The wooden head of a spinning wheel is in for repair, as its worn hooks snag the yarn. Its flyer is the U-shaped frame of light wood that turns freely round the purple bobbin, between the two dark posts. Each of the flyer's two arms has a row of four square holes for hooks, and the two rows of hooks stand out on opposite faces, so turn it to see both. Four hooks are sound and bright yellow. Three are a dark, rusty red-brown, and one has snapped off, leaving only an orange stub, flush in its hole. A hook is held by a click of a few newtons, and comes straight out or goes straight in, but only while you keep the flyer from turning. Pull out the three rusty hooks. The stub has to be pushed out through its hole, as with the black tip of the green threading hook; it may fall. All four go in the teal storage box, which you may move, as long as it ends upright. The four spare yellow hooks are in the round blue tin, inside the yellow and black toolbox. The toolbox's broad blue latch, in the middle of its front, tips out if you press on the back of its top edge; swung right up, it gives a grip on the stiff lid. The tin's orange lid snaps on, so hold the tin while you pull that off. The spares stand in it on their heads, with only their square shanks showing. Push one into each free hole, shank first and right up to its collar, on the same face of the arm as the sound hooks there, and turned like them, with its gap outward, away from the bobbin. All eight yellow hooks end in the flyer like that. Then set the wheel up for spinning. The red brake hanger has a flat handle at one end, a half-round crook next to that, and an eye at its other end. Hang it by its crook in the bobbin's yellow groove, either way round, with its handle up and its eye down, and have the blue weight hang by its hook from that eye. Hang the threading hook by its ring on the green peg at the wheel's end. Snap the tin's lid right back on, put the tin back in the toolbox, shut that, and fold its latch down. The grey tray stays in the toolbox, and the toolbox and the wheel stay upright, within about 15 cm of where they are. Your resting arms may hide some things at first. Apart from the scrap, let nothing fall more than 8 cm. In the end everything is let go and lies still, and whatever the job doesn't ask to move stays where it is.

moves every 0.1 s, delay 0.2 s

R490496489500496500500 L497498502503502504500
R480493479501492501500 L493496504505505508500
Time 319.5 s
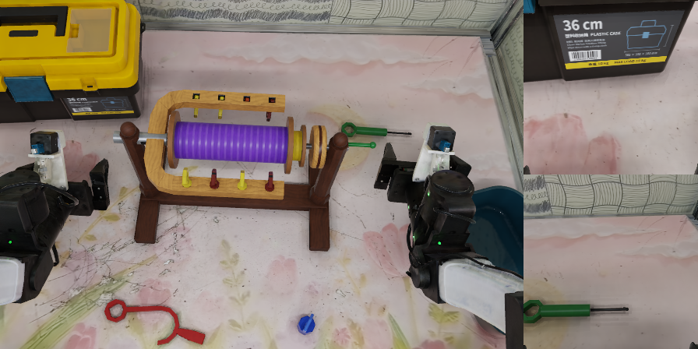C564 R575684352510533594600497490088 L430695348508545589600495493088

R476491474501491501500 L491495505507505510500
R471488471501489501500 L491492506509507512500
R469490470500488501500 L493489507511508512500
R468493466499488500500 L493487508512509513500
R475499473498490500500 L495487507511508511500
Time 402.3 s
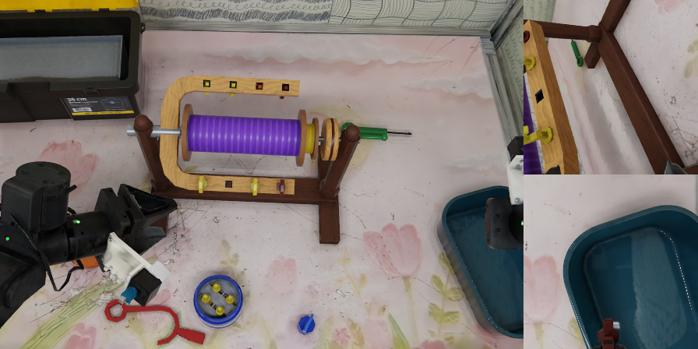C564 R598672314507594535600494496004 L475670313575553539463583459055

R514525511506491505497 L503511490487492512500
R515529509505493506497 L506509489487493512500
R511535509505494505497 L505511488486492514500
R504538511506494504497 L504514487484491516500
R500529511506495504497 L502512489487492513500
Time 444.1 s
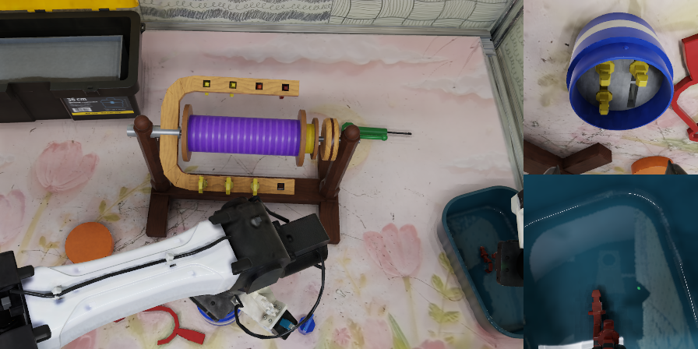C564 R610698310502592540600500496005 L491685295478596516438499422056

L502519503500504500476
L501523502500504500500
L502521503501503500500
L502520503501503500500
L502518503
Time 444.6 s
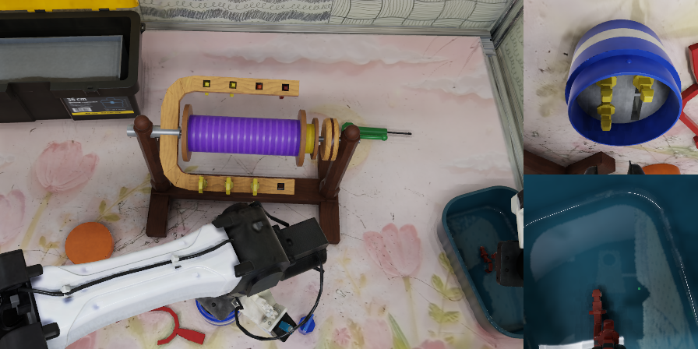C564 R610698309501592540600500496005 L492689296478596517436499423015

L501517502
L500516501
L500516501
L500516501
L500514501
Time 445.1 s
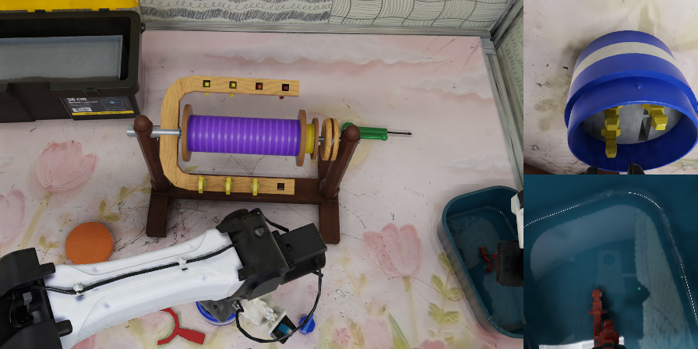C564 R610698309501592540600500496005 L492694296478596518435500424015

L499511501
L499509501
L498508501
L497507500
L498506500
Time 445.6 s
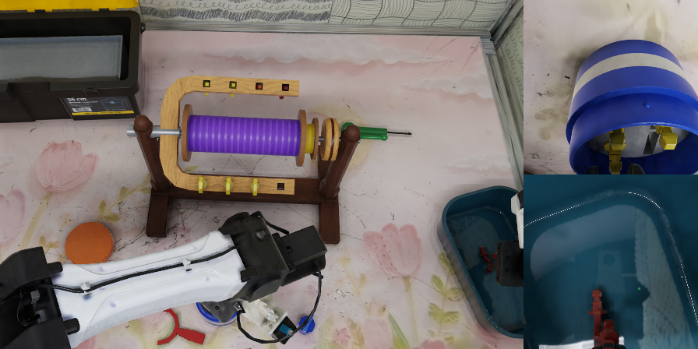C564 R610698309501592540600500496005 L493696296479596518435500424015

L499503500
hold
hold
hold
hold
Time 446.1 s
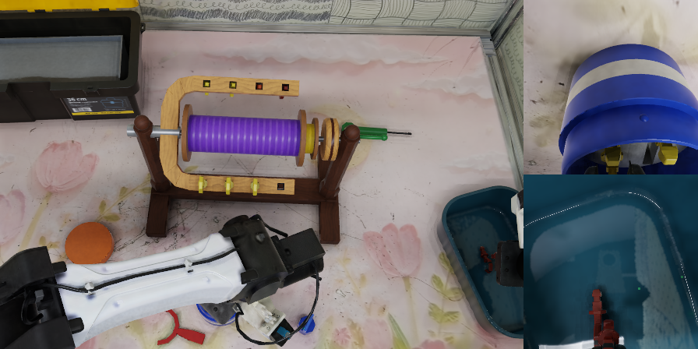C564 R610698309501592540600500496005 L492698296478596518434499425014

R500500500500500500527 L500500500500500500486
R501500500500499500527 L500499500500500500486
R501500500500500500519 L500500500500500500495
L500499500500500500495
L500499500500500500495
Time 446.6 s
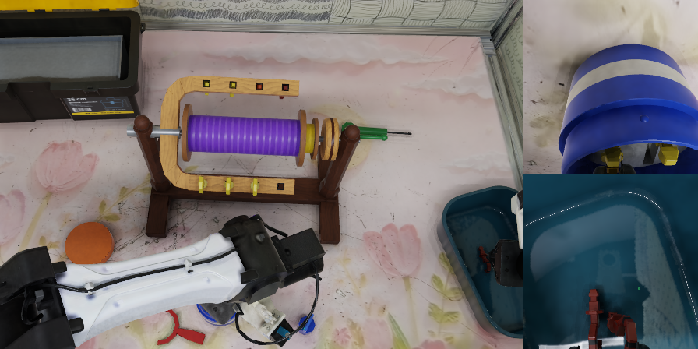C564 R610698309501592540600500496030 L492698296479596518434499425006

hold
R500485500 L500492500
R500470500 L500485500
R501464501 L499481500
R488456501502498506500 L500465500
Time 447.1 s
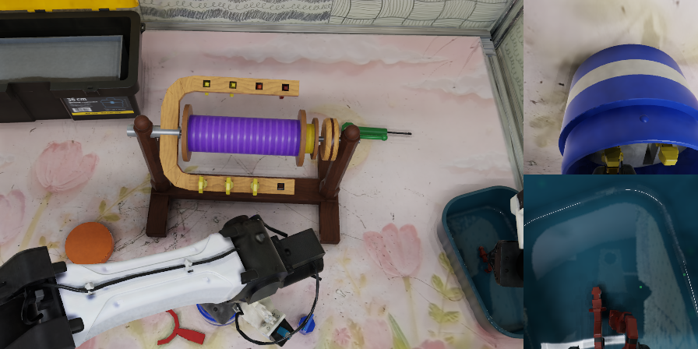C564 R609697309500592539600501496030 L492698296478596518434499425006

R472456496501496513500 L500451500
R458464493501494520500 L500447501502503494495
R449472492501493524500 L499450501504505490495
R457483493501493520500 L495464498503505492495
R457483494501493521500 L498474499505508489495
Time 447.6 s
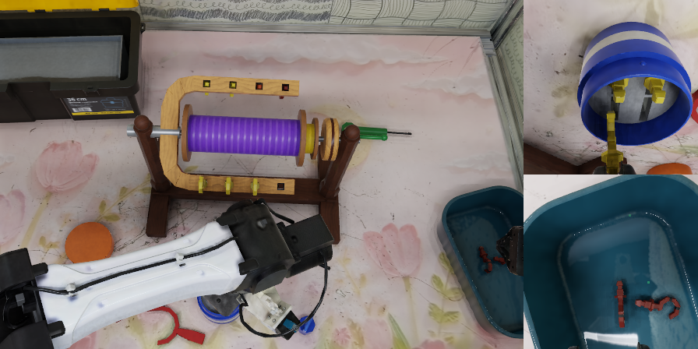C564 R604683309491591540599511498030 L494687297481596519433502426006

R455480497503492522500 L500483500507510486495
R463482499503493518500 L502488501506509487495
R459481499503493519500 L509483505509510483495
R455480498503493521500 L514482507510511479495
R462482499503494518500 L512486506508509483495
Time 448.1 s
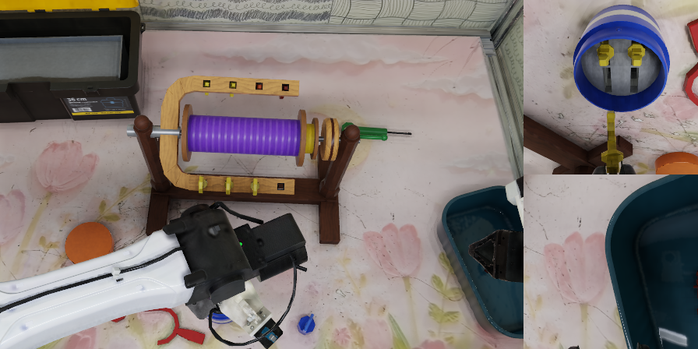C564 R591679306467587538594534503030 L491680296493597525427512433006

R460480498504494520500 L514482506509510480495
R457479498504493522500 L518481507510512478495
R463481498503494519500 L514484506508509481495
R459481496503494521500 L515480507509510479495
R455481495502494523500 L519479508509511476495
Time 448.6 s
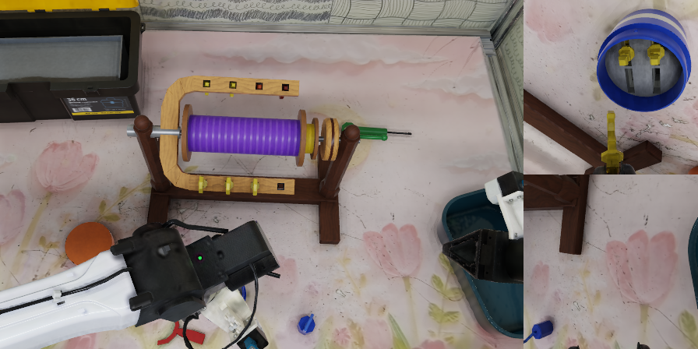C564 R578675305447577536584553510030 L491679296512593534422530445006

R461484495502495520500 L515483505507510480495
R459482494501495522500 L518478506508511478495
R456480494502495524500 L521476506509512476495
R463482494501496520500 L518479504508510479495
R461480494501496522500 L518475504509512477495
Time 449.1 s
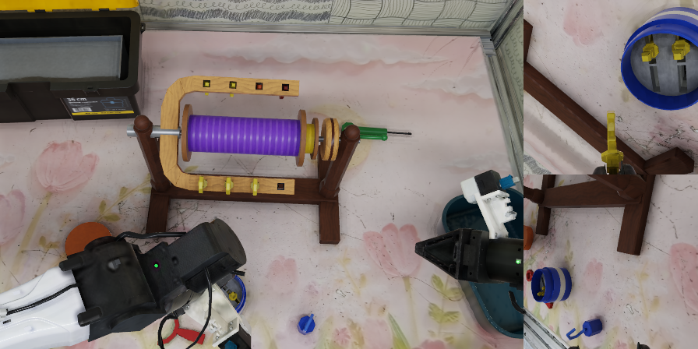C564 R565671304430563532570570517030 L492677298531587539423547457006

R459477495501497524500 L520473505510513474495
R464481495501497520500 L517475505508511478495
R464479496501498521500 L519472504509512476495
R462477498502498523500 L522468504511514474495
R468481499502498520500 L518473503509512478495
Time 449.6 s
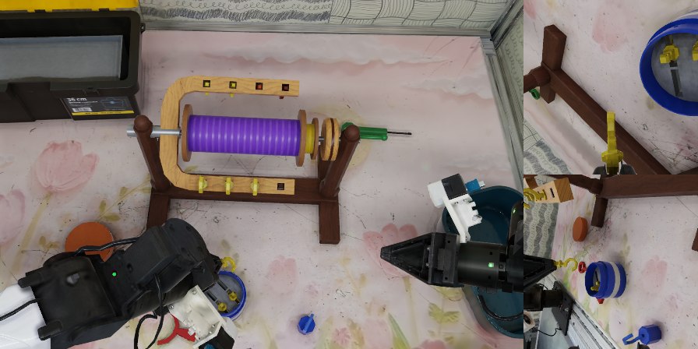C564 R551667301415546525551584520030 L493676299550577540429563469006

R467479500502498522500 L518469503510513476495
R465477502502497524500 L520465503512514474495
R470479501502497521500 L516469502510512477495
R469474504503497521500 L517465501511513476495
R467471509503496522500 L518463502512514474495
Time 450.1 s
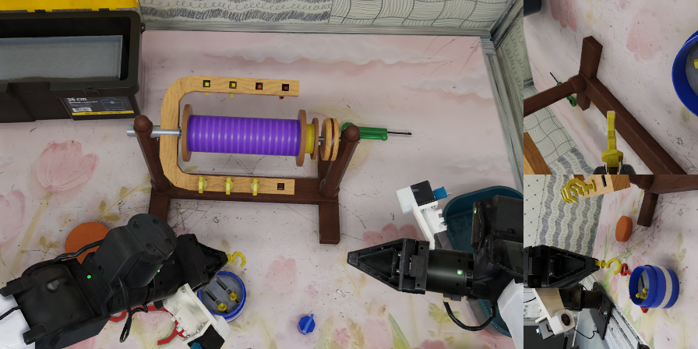C564 R537665297406526521530593521030 L494675300567564538438576481006

R468472506503495520500 L515465501511513476495
R464470506504495517500 L514465500512513477495
R462469504506497515500 L514462499512513478495
R463470505508499512500 L512464499511511479495
R470471507508501510500 L511466499510510481495
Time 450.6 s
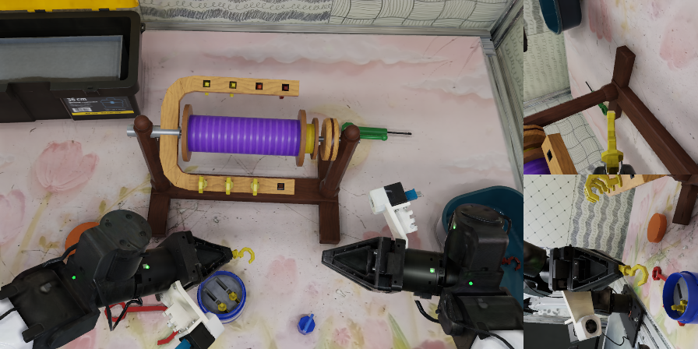C564 R528664298402512516514597518030 L497672301581548534451587493006

R481473511509504508500 L510470498509509483495
R492477511509506506500 L510470499511511480495
R497481508509505505500 L509470499512514477495
R498487504507503503500 L508471499511512480495
R499490503506502502500 L508465497513514478495
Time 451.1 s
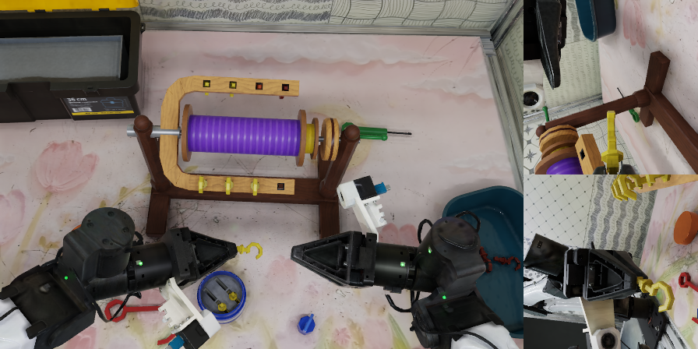C564 R519659299401504514507598519030 L498669302590534529464593502006

R499493501505501502500 L509460496515515475495
R499493501505501502500 L506466496513513479495
R499494500504501501500 L505466495513513478495
R499496500 L505461494515514475495
R500498500 L503466494512512479495
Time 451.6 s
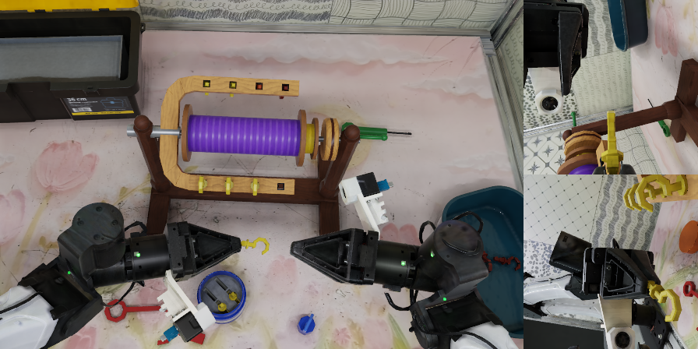C564 R518657300401502515505597522030 L500667303597516521482598512006

L501470493510509485495
L499467491510506488495
L499473493508504491495
L498478495506503493495
L498481495504503494495
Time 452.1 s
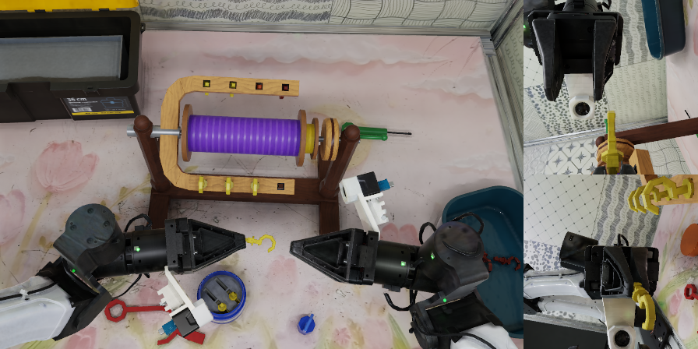C564 R518657300401501516505597523030 L502663303599500513497598520006

L498484497504502495495
L499488498503501496495
L499493499
L500498500
hold
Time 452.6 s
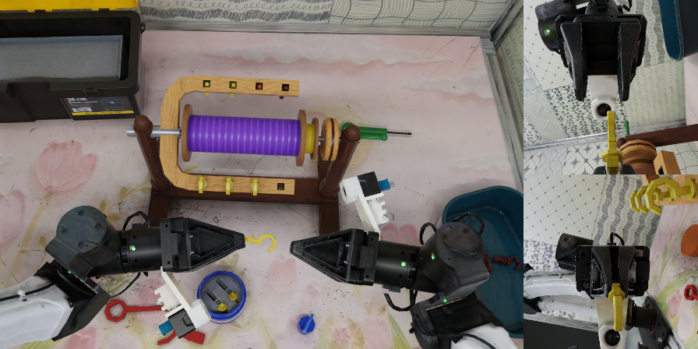C564 R518657299401501516505597524030 L502658302599494510503597524006

hold
L500502501
L500502501
L500502501
L500502501
L500502501
L500502501
L500502501
R493500502500500500506 L500502501
R487500503500500500506 L500502500
R487500503 L500502500
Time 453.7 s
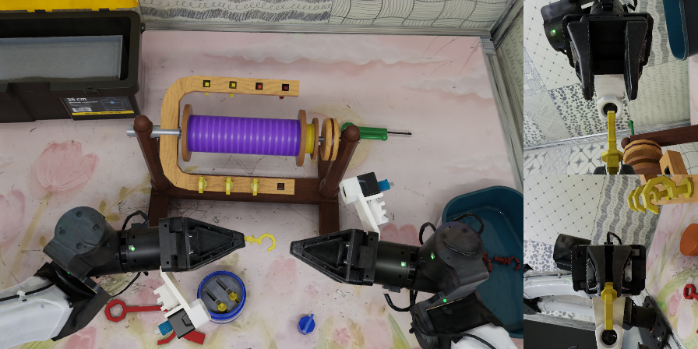C564 R518657299401501516505597523031 L502658302599493510504597525006

R487497506 L500502500
R489495507503502501500
R488495507503501502500
R492495506503501502500
R492494505503502502500
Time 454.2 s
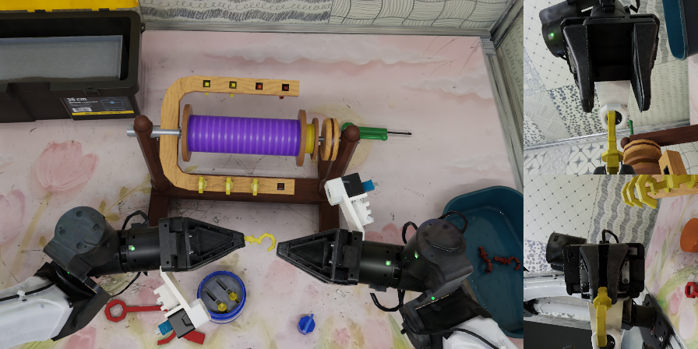C564 R513658299401503514506598521035 L502658302599493510504597525006

R491492505503502502500
R490493504503501501500
R490494506
R492495505
R495496504
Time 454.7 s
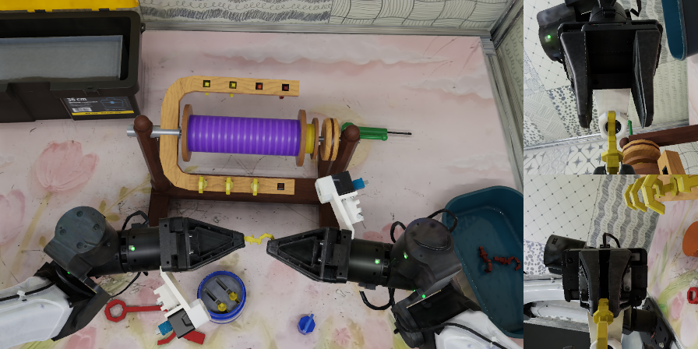C564 R510658300401502515506597522035 L502658302599494510504597524006

R497497503
R498496503
R498496502
R498496502
R498497502
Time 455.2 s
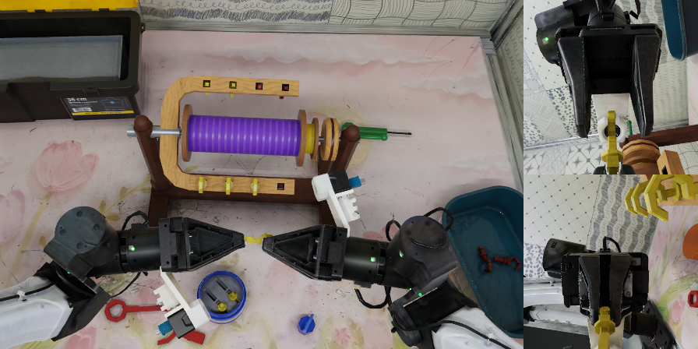C564 R509658301401503516506597522035 L502658302599494510504597524006

R499497501
hold
R500499500500500501465
R500499500500500501465
R500500500500500500486
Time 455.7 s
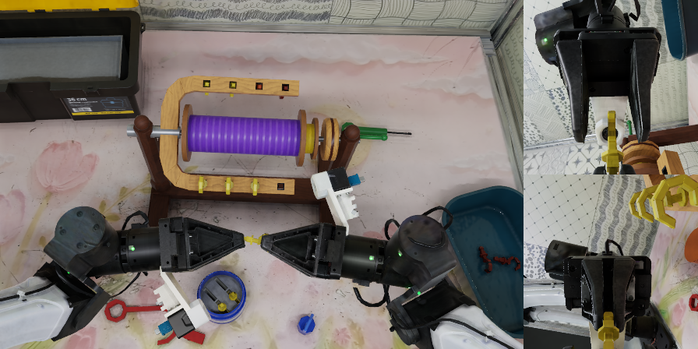C564 R509657301401502516505597524025 L502658302599494510504597524006

hold
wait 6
L501501500499500501540
L501501500499500501540
L501500500500500500540
L500497500501500499523
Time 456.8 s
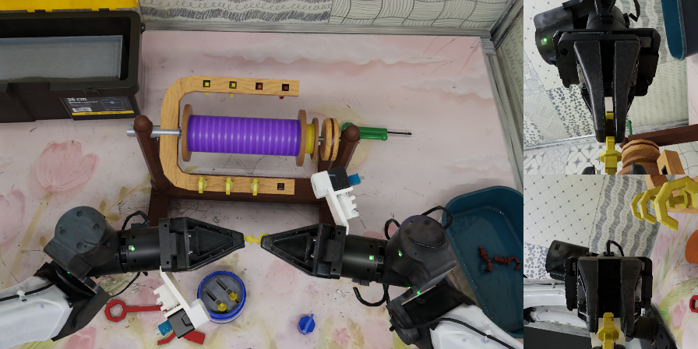C564 R508657301401501516505597524004 L501658302599494510503597524030

L500496500502500499516
L500496500502500499505
L500496500
L500496500
L500497500
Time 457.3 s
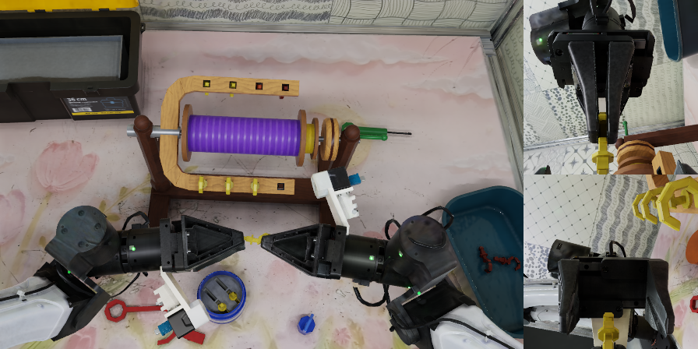C564 R509657301401501516505597524004 L502659302599495510502597523066

R507499500499501496497 L485498500
R513496500500503492497 L470500500502498499500
R513495501500503492497 L471500499
R509499503499503488497 L469502498503498500500
R504508505495504483497 L467504501505497501500
R502509506495505481497 L461508504505494502500
R503507506496506480497 L461509506506494503500
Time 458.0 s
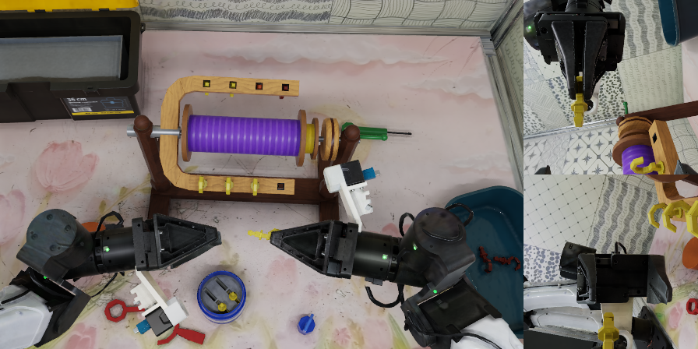C564 R511651301402507519512595528004 L492659304599494516502597526066

R503510505496506479497 L463511507506494503500
R504511505496506479497 L464513509505494504500
R505511506496507478497 L467515513505493504500
R505511507496507478497 L469513517506493504500
R505512507496507478497 L472513519506493504500
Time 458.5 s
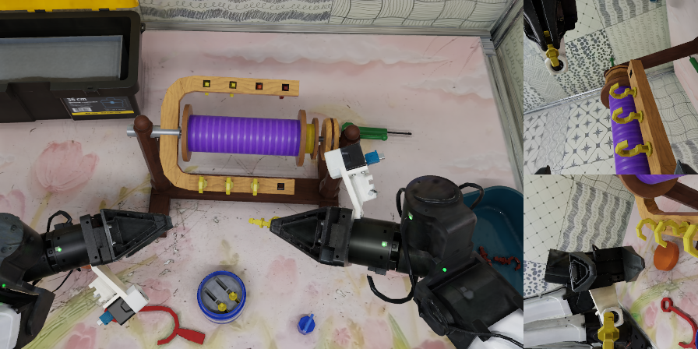C564 R511647304407526526533591526004 L474662310595495530494594533066

R506512507497508477497 L485512526505494503500
R507511508497508476497 L498507532506496503500
R507510507497507479497 L505502533506497502500
R508510509497508477497 L513496527506498501500
R509511509497509474497 L521496520504498500500
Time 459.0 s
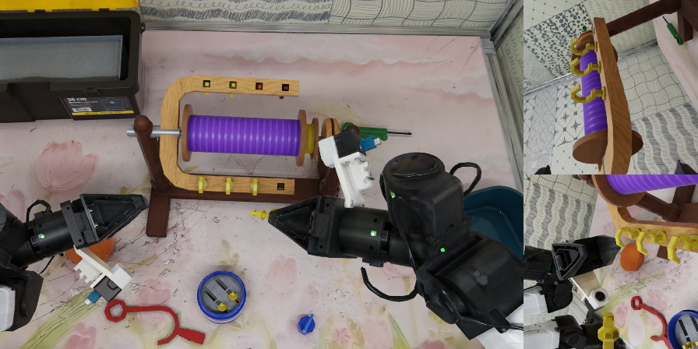C564 R511645306418547532554581523004 L466667320592498539487592536066

R508510509498510472497 L527498517
R510511510499511470497 L527499518
R513514510499511469497 L517499515501497500500
R515515512498512469497 L507499511500496500500
R516516512498512469497 L501500507500497500500
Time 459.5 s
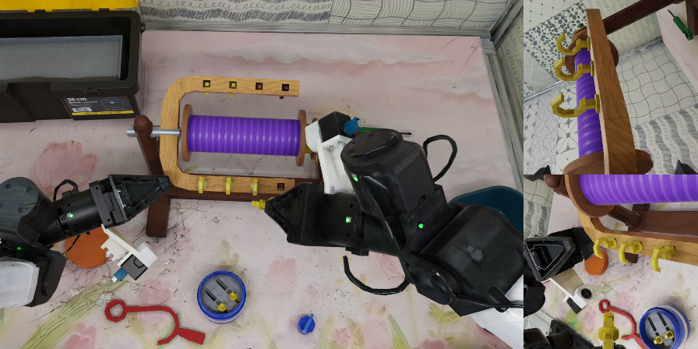C564 R510643308436567538576563518004 L475666327592497538487591540066

R516517511499512469497 L501501505
R517516509499513469497 L501501504
R517516509499513468497 L501501503
R518515510499514468497 L501500503
R519515510499513468497 L501500502
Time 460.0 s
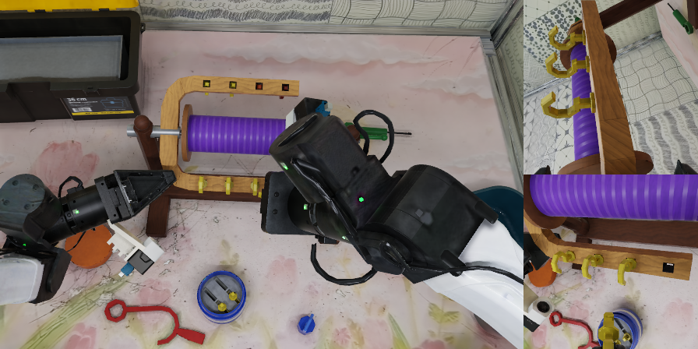C564 R510644312465583543593534510005 L476666329591497540485591540066

R520519510499511475497
R519520508500509481497
R518518507500507487497
R513517507500505490497
R510520507499504491497
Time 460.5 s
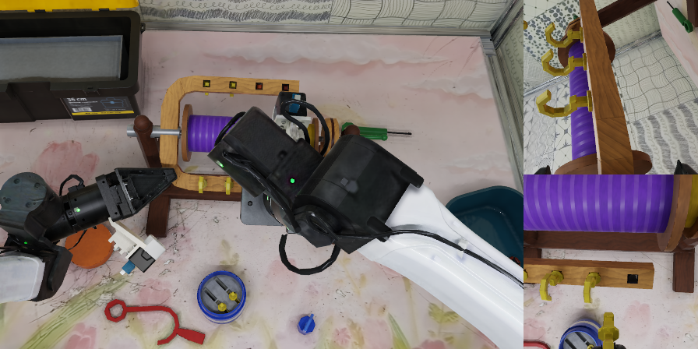C564 R512647316491588546600509501005 L476666329591497541485591540066

R509522507498504491497
R508522508498504492497
R506520508499503493497
R507517507499503493497
R506514507500503494497
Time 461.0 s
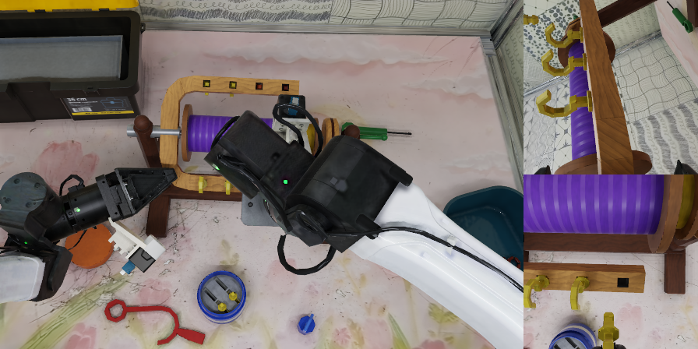C564 R513650316496589546600505500005 L476666329591497541485591540066

R506513506500503494497
R506512506500503495497
R507513505499503494497
R507513505499503494497
R506511504499502495497
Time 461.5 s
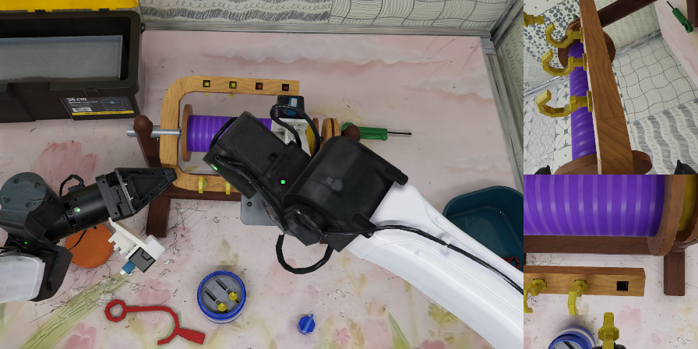C564 R513651317497588546600504499005 L476666329591497541485591540066

R505507502499502497497
R503502501
hold
hold
hold
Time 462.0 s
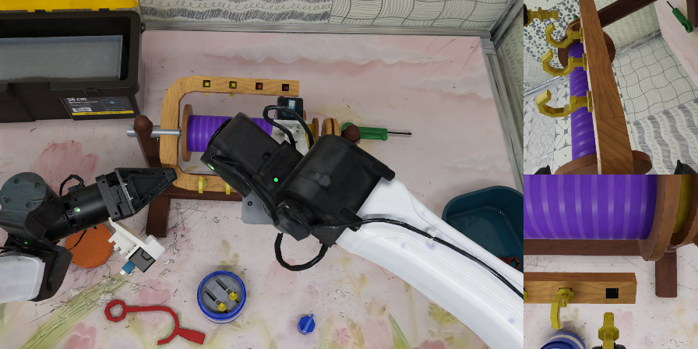C564 R515654318502589546600500497005 L476666329591497541485591540066

hold
R501502502 L500500499500500500460
R502503504 L500500500500500500460
R501503503 L500500500500500500460
R500505504 L500500500500500500473
R499506505 L500500500500500500483
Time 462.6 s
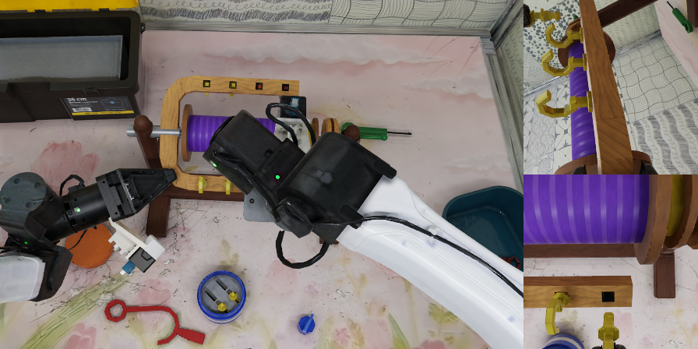C564 R516654319503589546600499496005 L476666329591497541485591539023

R499507505 L500500500500500500483
R498507505 L500500500500500500483
R496505503500497501497
R495502502500497501497
R495501501500497501497
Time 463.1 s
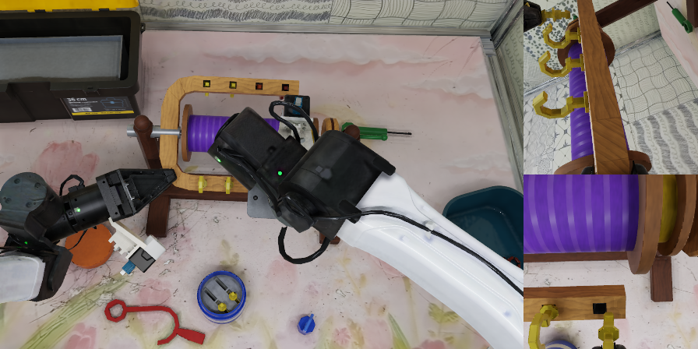C564 R517656321504589545600499494005 L476666329591497541485591539018

R496501500
R496501500
R496501500
R497501500
R497501499
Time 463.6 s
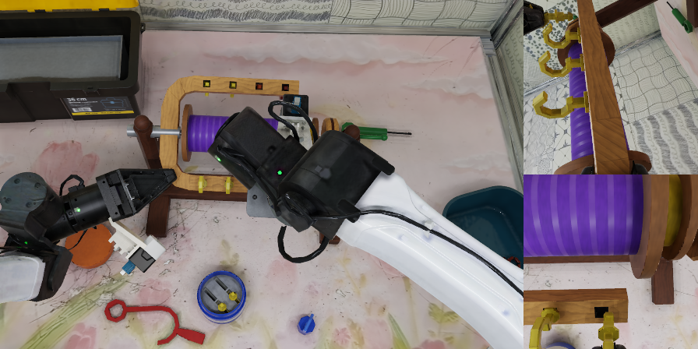C564 R516657321503589546600499495005 L476666329591497541485591539018

R498501499
hold
hold
hold
hold
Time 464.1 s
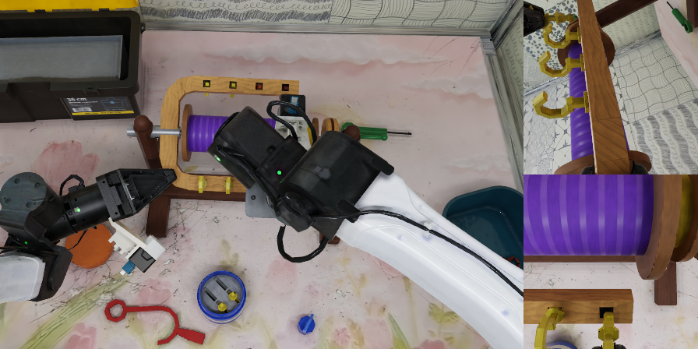C564 R516657321502589546600499497005 L476666329591497541485591539018

hold
R500502500
R499504500499500499496
R499505500
R498506500499500498496
R498506501
R498507501499500498496
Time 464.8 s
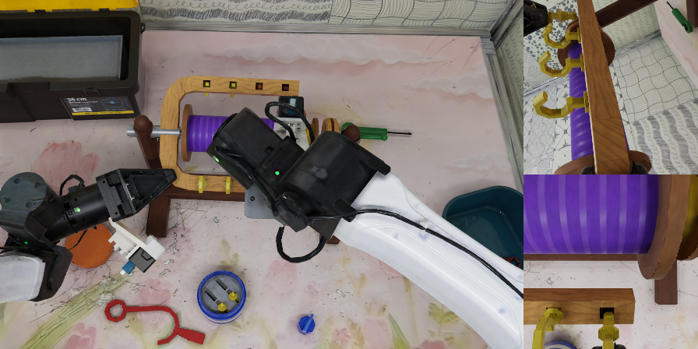C564 R516658321503589545600499497005 L476666329591497541485591539018

R499507503
R501508503500500500496
R501509503
R500509503501500501496
R500507502501500502496
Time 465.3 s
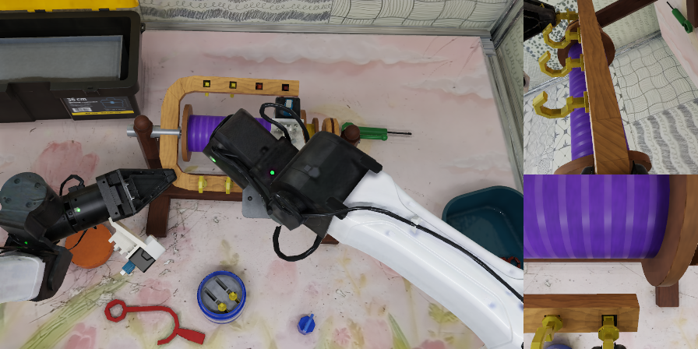C564 R515660322504589545600498497005 L476666329591497541485591539018

R500505501
R500504501
R500504501
R500504501
R500504501
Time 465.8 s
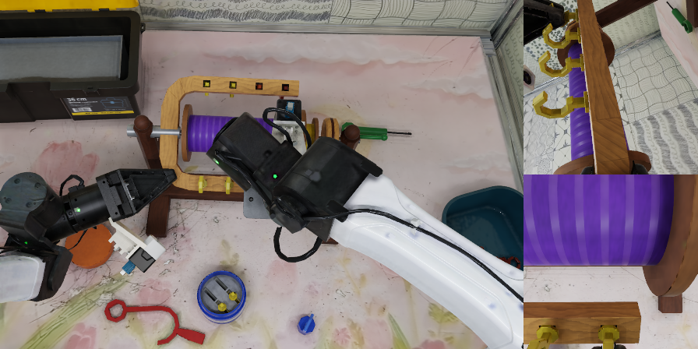C564 R515662323503589546600499497005 L476666329591497541485591539018

R500504501
R500504500
R500504500
R500504501
R500504500
R500504500
R500504501
R500504501
R500504500
R500504500499500500526 L498500504497496499540
R500504500499500500526 L496500509494493498540
R500493496499500500519 L494496512489489495540
